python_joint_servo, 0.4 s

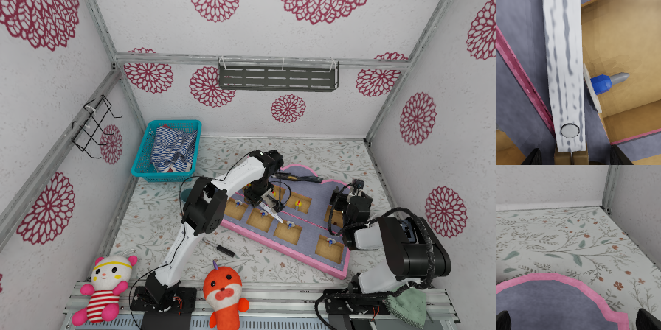R joints 0 91 15 58 16 2, 368 -354 99, 92 -28 -26, -27 -96 6, 92. L joints -40 136 121 -75 1 93, 345 4 55, 0 1 -100, -72 69 1, 50. Camera -147 49 876, 64 0 -77, 1 -100 1
right.servo_j([-0.004, 1.588, 0.270, 1.008, 0.277, 0.032])
right.gripper.move(0.092)
left.servo_j([-0.704, 2.376, 2.103, -1.310, 0.022, 1.619])
left.gripper.move(0.050)

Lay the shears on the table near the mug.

left.servo_j([-0.704, 2.373, 2.101, -1.305, 0.022, 1.622])
left.gripper.move(0.042)
